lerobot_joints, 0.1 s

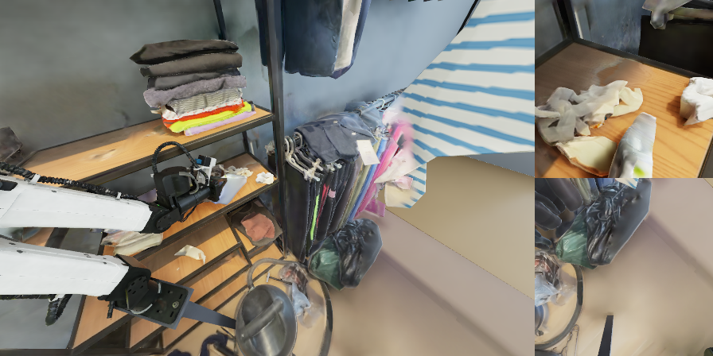R joints -13 76 98 -84 -6 -12, 271 -445 599, 47 0 -88, 1 -100 1, 94. L joints -13 78 17 42 -1 2, 355 317 404, 92 -20 -33, -23 -97 -4, 20. Camera -4 25 768, 71 23 -67, 21 -97 -11
{"right_j1.pos": -13.3, "right_j2.pos": 76.1, "right_j3.pos": 97.5, "right_j4.pos": -83.7, "right_j5.pos": -6.1, "right_j6.pos": -12.1, "right_grip.pos": 100, "left_j1.pos": -13.4, "left_j2.pos": 78.2, "left_j3.pos": 16.8, "left_j4.pos": 42.2, "left_j5.pos": -0.9, "left_j6.pos": 1.7, "left_grip.pos": 22}

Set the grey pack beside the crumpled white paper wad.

{"right_j1.pos": -13.3, "right_j2.pos": 76.1, "right_j3.pos": 97.5, "right_j4.pos": -83.7, "right_j5.pos": -6.1, "right_j6.pos": -12.1, "right_grip.pos": 100, "left_j1.pos": -12.4, "left_j2.pos": 78.5, "left_j3.pos": 19.2, "left_j4.pos": 38.2, "left_j5.pos": 1.4, "left_j6.pos": 0.1, "left_grip.pos": 16}
